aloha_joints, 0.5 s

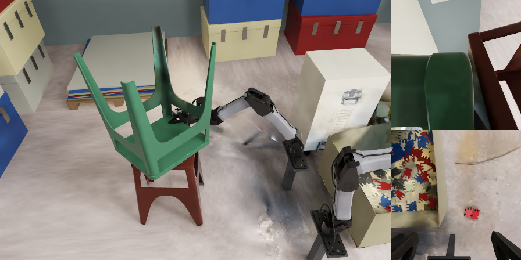R joints -13 77 100 -85 -6 -11, 274 -265 594, 46 1 -89, -2 -100 -2, 92. L joints 164 133 94 42 -38 98, -638 301 497, -93 -36 4, 1 -14 -99, 25. Camera -546 -797 1469, 2 73 -68, 100 -7 -4
[2.857, 2.315, 1.636, 0.731, -0.669, 1.717, 0.27, -0.231, 1.342, 1.738, -1.484, -0.103, -0.187, 1.00]

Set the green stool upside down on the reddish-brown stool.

[2.803, 2.299, 1.737, 0.591, -0.770, 1.686, 0.00, -0.231, 1.342, 1.738, -1.484, -0.103, -0.187, 1.00]
